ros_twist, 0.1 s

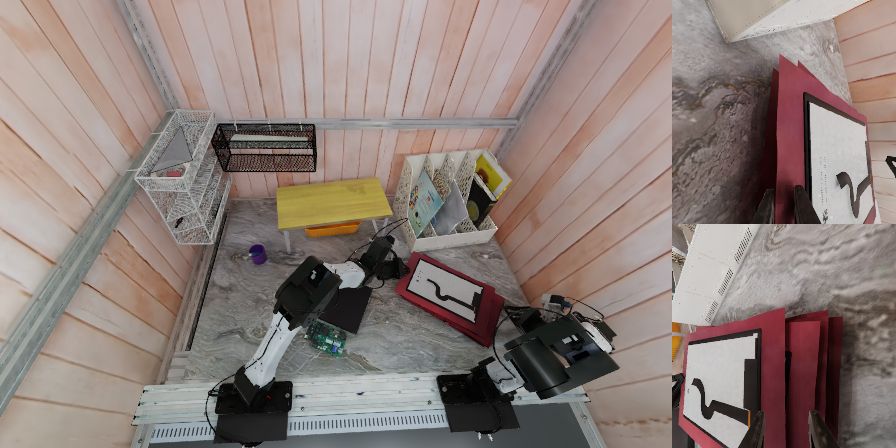R 183 -448 93, 76 19 -62, -40 -63 -67, 27. L 352 -172 57, 18 -84 -51, -31 -54 78, 13. Camera -104 103 896, 62 -4 -78, -4 -100 2

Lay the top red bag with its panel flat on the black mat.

right_twist: {linear: {x: -0.012, y: -0.023, z: -0.034}, angular: {x: 0.20, y: -0.35, z: -0.31}}
right_gripper: {position: 0.027}
left_twist: {linear: {x: -0.001, y: -0.002, z: 0.020}, angular: {x: 0.06, y: -0.05, z: -0.02}}
left_gripper: {position: 0.010}
